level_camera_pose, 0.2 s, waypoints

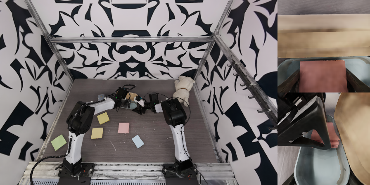R -35 888 567, -89 39 22, 23 0 97, 74. L -119 868 589, 12 82 55, 98 0 -22, 75. Camera 901, 0 78 62, 100 0 0
R491722392411539522523500597074 L470717397512582555598500478075

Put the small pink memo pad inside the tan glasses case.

R491722392411539522524500597033 L469719396511583554598501479090
